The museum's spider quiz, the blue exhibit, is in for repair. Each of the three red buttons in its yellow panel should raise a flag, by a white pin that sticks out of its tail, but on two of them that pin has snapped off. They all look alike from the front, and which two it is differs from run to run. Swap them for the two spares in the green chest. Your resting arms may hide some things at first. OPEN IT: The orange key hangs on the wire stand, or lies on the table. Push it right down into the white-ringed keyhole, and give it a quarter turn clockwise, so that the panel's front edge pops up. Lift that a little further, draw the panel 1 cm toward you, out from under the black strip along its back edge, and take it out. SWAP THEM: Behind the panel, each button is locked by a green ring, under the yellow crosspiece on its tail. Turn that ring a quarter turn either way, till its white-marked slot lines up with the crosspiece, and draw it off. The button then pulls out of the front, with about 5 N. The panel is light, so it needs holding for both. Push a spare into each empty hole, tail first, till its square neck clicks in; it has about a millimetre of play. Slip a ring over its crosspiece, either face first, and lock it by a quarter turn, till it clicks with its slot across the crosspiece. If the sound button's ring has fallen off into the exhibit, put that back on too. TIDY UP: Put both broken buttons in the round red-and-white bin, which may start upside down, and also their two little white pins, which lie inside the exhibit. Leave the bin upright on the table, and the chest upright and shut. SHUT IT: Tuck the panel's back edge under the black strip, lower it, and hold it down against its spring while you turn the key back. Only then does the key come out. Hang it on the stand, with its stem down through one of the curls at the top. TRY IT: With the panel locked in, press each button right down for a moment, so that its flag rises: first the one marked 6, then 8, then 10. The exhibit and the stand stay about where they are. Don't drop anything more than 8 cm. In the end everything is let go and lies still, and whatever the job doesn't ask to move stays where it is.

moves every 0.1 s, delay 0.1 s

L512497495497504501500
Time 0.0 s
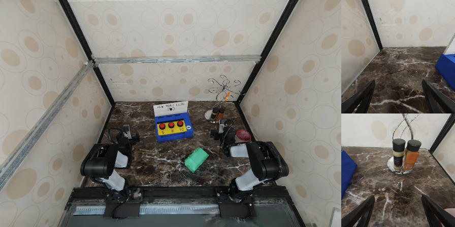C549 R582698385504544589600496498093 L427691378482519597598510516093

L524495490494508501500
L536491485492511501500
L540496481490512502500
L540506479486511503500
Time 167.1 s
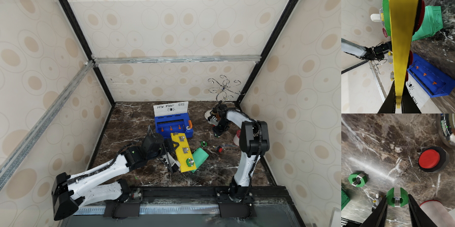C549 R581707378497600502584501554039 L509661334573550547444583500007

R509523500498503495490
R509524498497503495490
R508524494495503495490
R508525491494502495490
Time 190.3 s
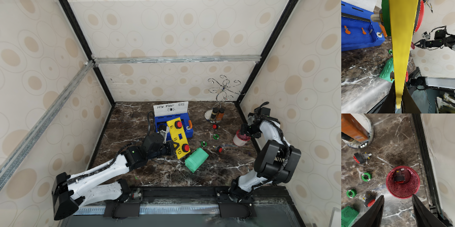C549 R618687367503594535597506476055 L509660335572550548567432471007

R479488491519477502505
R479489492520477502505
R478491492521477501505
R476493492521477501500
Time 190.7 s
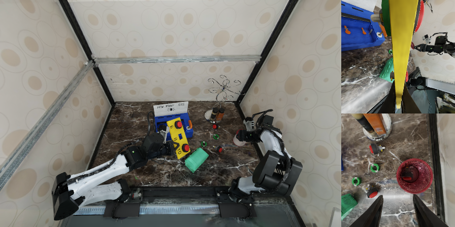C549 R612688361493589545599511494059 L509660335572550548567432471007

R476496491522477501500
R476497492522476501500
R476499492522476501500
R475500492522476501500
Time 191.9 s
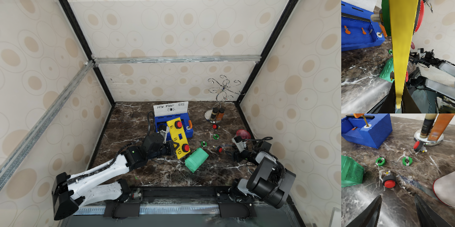C549 R592702347453562563584508554065 L509660335572550548567432471007

R490502497513489501500
R493497499511492501500
R495496500510493501500
R495497500509494502500
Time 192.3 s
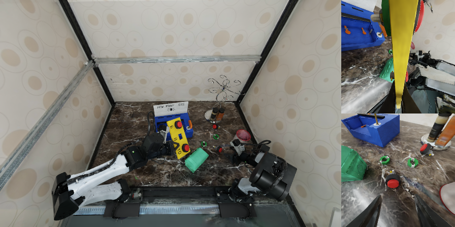C549 R590705346447557563578503562065 L509660335572550548567432471007

R494500498508494503500
R494500498508494503500
R494499498508494503500
R496496499508496502500
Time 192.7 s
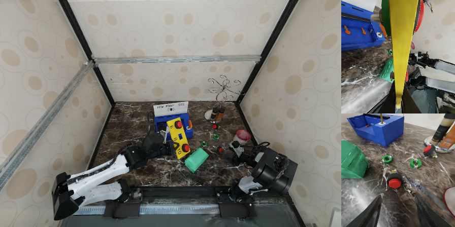C549 R589707346443554562574501567065 L509660335572550548567432471007

R496494500506497502500
R497492500505499502500
R498492501504499503500
R497492500504499503500
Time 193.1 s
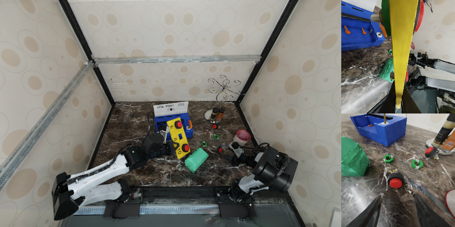C549 R589708345442553562573499569065 L509660335572550548567432471007

R497492500504499503500
R498494500502500503500
R498496499
R499497499
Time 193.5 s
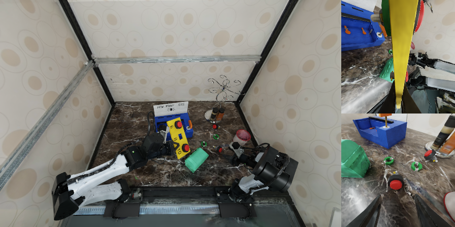C549 R589707346441550563572498569065 L509660335572550548567432471007

R499498499
hold
hold
hold
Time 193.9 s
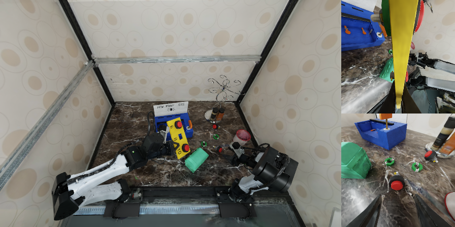C549 R588706345440549564572499569065 L509660335572550548567432471007

hold
hold
R495505504500500501500
R489509508499499502500
R490509508
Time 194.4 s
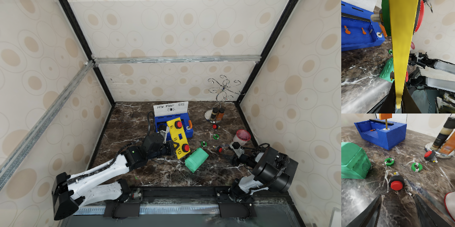C549 R588707346440549564572499569065 L509660335572550548567432471007

R491510510
R494510511
R493511510
R495511510499502501500
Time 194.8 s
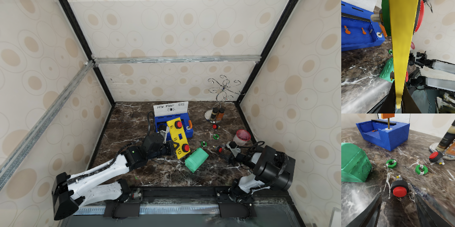C549 R584708347438548562571500570065 L509660335572550548567432471007

R498509510
R499508509
R498508509
R498509509
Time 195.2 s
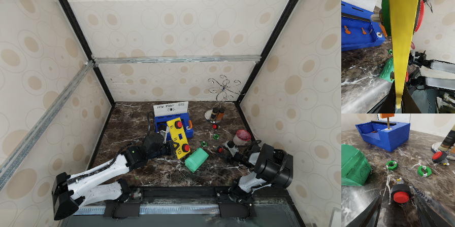C549 R581710349437546562571503570065 L509660335572550548567432471007

R498510508499502498500
R501509506499502497500
R503507505499503497500
R503506504499502497500
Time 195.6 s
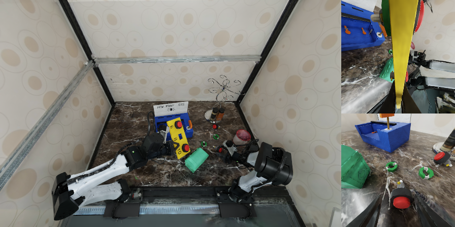C549 R580711351436546562571503570065 L509660335572550548567432471007

R503507502499502497500
R502507502499502497500
R502507502498502497500
R502505501
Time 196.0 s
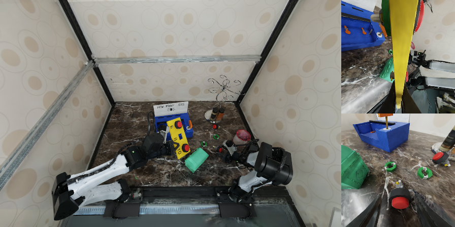C549 R580712351437546563572502570065 L509660335572550548567432471007

R502503501
R502502501
hold
hold
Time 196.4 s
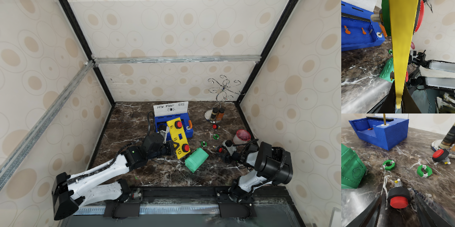C549 R581713351439548563573502569065 L509660335572550548567432471007

hold
hold
R500499500501499501465
R500499500501499501465
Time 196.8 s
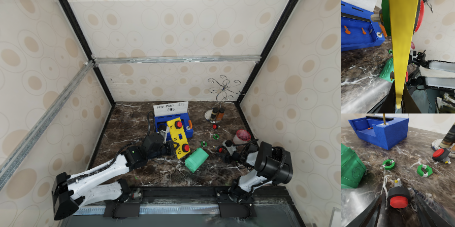C549 R581713351439549563573502569057 L509660335572550548567432471007

R500499500501499500481
R499499500501499500487
R499499500501499500487
R500499500501500500487
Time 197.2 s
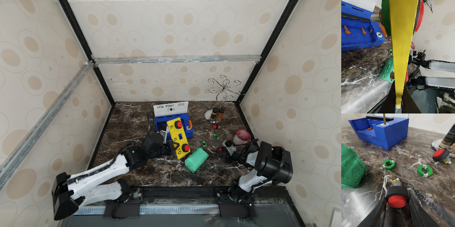C549 R581713351439548563573502569044 L509660335572550548567432471007

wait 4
R498489500500499500490
R497480499
R490464498497499498490
R483453497495498497490
R472448491489497496490
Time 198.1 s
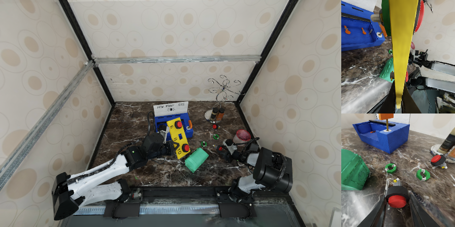C549 R579706351439548563571499571044 L509660335572550548567432471007

R467450485483499496490
R464454480478501496490
R466456478477503495490
R468456479477505494490
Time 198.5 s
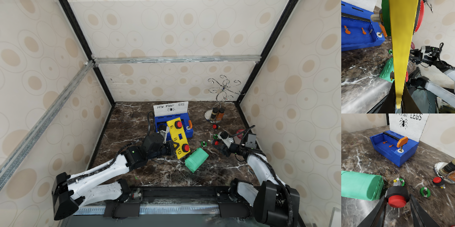C549 R566685350436554555563497578044 L509660335572550548567432471007

R470456480478506493490
R470455482480507492490
R471454484482508491490
R470455487483508490490
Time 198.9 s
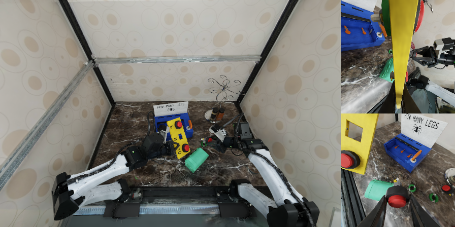C549 R551667344436564542558505581044 L509660335572550548567432471007

R469456489484508489490
R466460492484508489490
R463463493485508488490
R471476497487508489490
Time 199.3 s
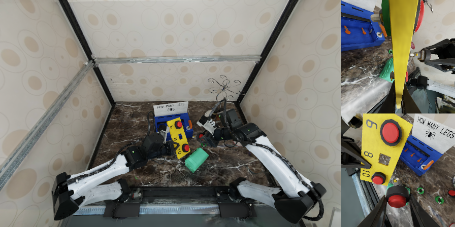C549 R537653341439573531555511583044 L509660335572550548567432471007

R480488500490509491490
R491496501493509492490
R494496502496507494490
R492492503499505496490
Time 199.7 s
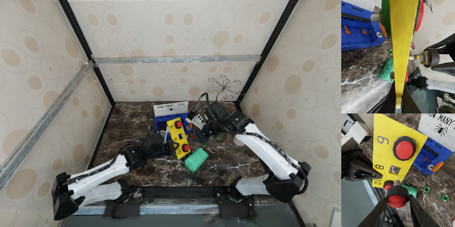C549 R526647340447582521558517580044 L509660335572550548567432471007

R495492504500505497490
R496494505501504498490
R496496505501504498490
R495497506502504498490
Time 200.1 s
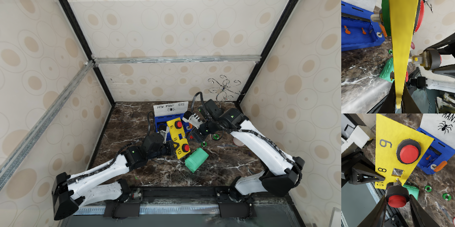C549 R523647339449584518559518579044 L509660335572550548567432471007

R493497507502503499490
R493497507502503499490
R496495508503504500490
R497493507504503500490
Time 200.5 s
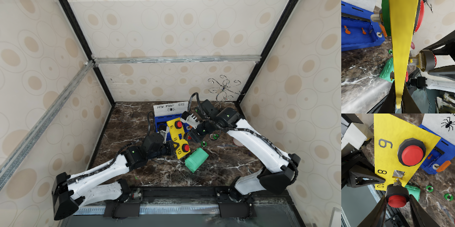C549 R521649340451586516559519579044 L509660335572550548567432471007

R499492507504504500490
R500491507505503500490
R500492507504503500490
R500492506504503500490
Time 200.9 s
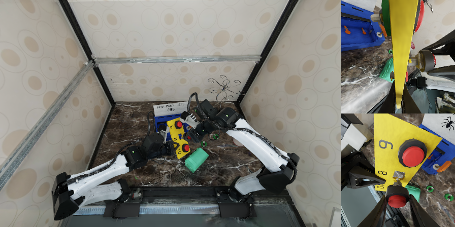C549 R520649340451586517559519578044 L509660335572550548567432471007

R500494505503503501490
R500497503502502500490
R500498503
R499498502
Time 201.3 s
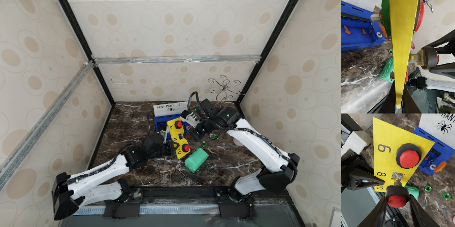C549 R521647341452585520561517577044 L509660335572550548567432471007

R499498501
hold
hold
R497501501
R496503501
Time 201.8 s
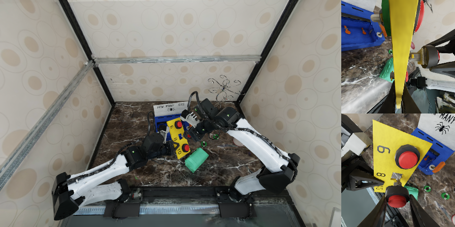C549 R521647341452585521562516577044 L509660335572550548567432471007

R495506501
R495509502499500501490
R496510502
R496513501
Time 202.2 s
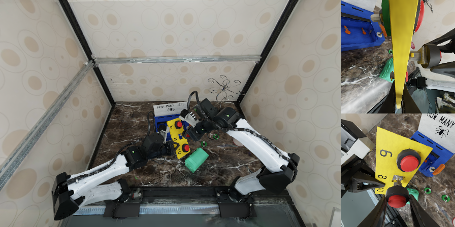C549 R519647342450584522561516578044 L509660335572550548567432471007

R496513501
R497512500497500499490
R499511499497500499490
R500510498497500499490
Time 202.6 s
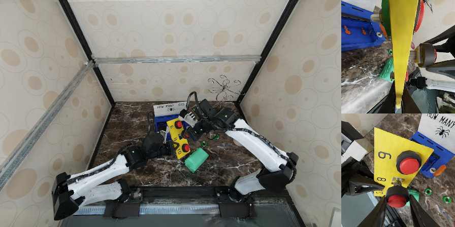C549 R518648343450584522561516577044 L509660335572550548567432471007

R500509498497499499490
R500509498497499499490
R500507498
R500506498
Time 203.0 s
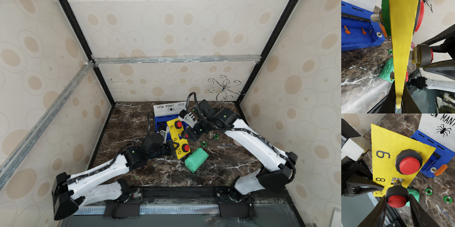C549 R518649343450584522562516577044 L509660335572550548567432471007

R500503499
hold
hold
hold
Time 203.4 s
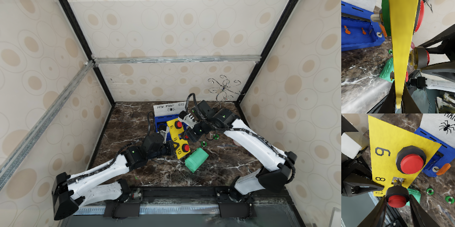C549 R518650342450585520561518577044 L509660335572550548567432471007

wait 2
R500500501
R499501501
R498503502
R498504502
R498504502
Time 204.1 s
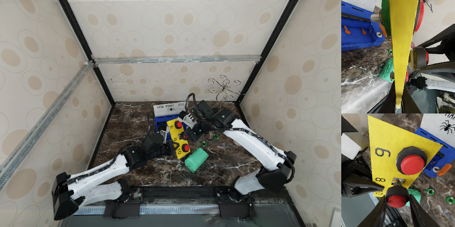C549 R517651342450585519561518577044 L509660335572550548567432471007

R498504502
R498502502
R499501501
hold
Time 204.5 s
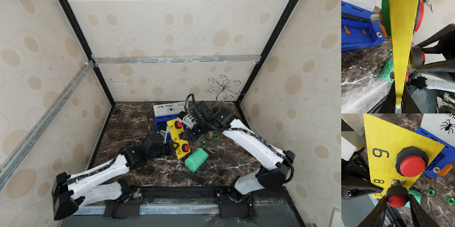C549 R517652343450585519561518577044 L509660335572550548567432471007

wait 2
R499502501
R499504501
R498505502
R498506502
R499504503500503500490
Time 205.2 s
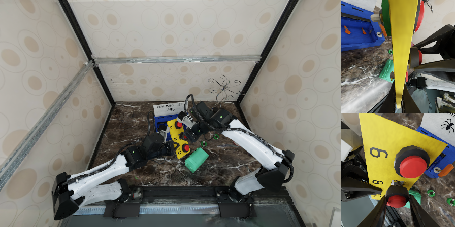C549 R517653343450585519561518577044 L509660335572550548567432471007

R500503504498505501490
R500501503495510503490
R500500502491514504490
R500500501488518506490
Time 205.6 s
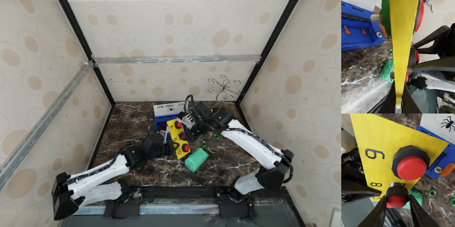C549 R516654343450585519564520574044 L509660335572550548567432471007

R500499500485520507490
R500500500484522508490
R500499499483522508490
R500499499483522508490
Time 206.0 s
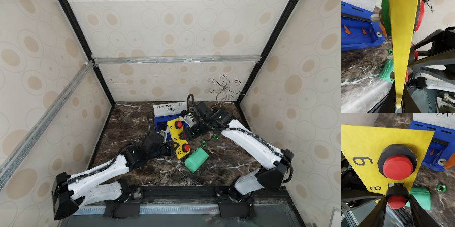C549 R516654344449584518573531561044 L509660335572550548567432471007

R499497499483522509490
R499498499483523509490
R500497499484523509490
R500496499486521508490
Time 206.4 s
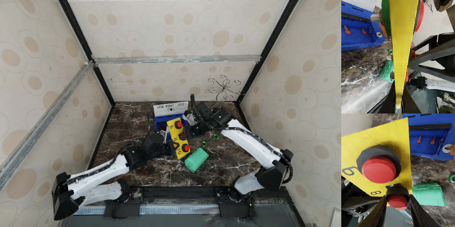C549 R516655344446583515581546536044 L509660335572550548567432471007

R501494499488519508490
R502493500492513506490 L501498501
R502493500496509504490 L501498501
R502493500498505502490 L501498501
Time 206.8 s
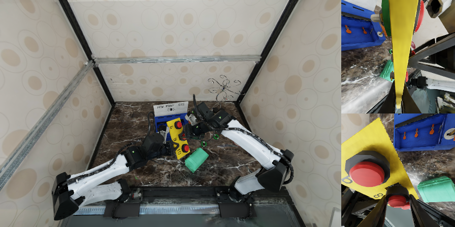C549 R516656344444582514583553517044 L509661335572551548568432471007

R502494499500503502490 L501498501
R502494499 L501498501
R502494499 L501498501
R502494499
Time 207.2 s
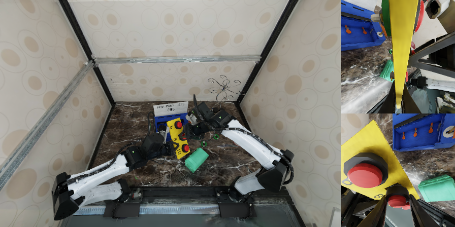C549 R516656344444582514583554514044 L509660335572551548567432471007

R502495499
R501497500
hold
L499502499
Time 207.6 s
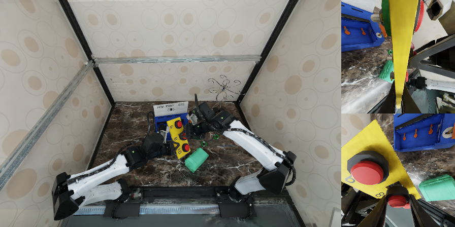C549 R516654343443581515582555514044 L509660335572550548567432470007

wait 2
R500500499
R499498498
R499498498
R499498498
R499498499
R499498499
R499498499
R499498499
R499498500
R499498500
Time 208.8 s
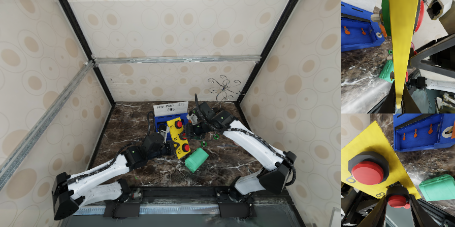C549 R516654343443581515582556513044 L509660335572550548567432470007

R500498500
R500498500
R500498500
hold
hold
